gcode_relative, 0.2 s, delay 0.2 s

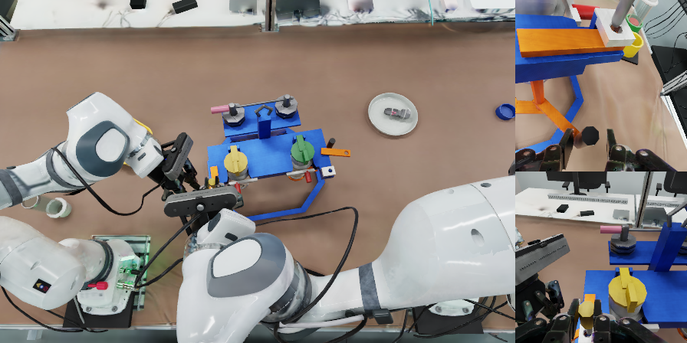R 165 145 346, 81 13 -57, 16 -99 0, 17. L 172 219 204, -35 -51 -79, -94 18 30, 36. Camera -14 30 934, 33 2 -94, 0 -100 -2

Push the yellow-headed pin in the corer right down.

T1 G91 G1 X0.3 Y-0.2 Z-0.3 A0.0 B0.0 C0.0 S0.0
T2 G91 G1 X-0.4 Y-0.1 Z0.0 A0.0 B0.0 C0.0 S36.0
